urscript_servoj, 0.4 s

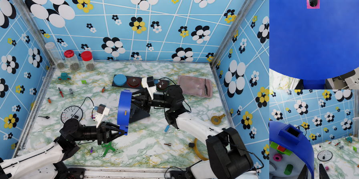R joints 26 85 44 48 -60 20, 279 -8 278, 7 100 6, 97 -6 -25, 18. L joints -41 58 16 48 45 -54, 142 22 237, 6 -100 6, -64 1 77, 26. Camera -93 -31 884, 56 1 -83, 2 -100 1
servoj([0.4598, 1.4816, 0.7613, 0.8329, -1.0437, 0.3471]) # right
rq_move(205) # right
servoj([-0.7220, 1.0051, 0.2730, 0.8290, 0.7856, -0.9376]) # left
rq_move(183) # left

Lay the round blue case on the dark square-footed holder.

servoj([0.4612, 1.4816, 0.7613, 0.8326, -1.0391, 0.3449]) # right
rq_move(255) # right
servoj([-0.7242, 1.0073, 0.2736, 0.8290, 0.7911, -0.9401]) # left
rq_move(255) # left
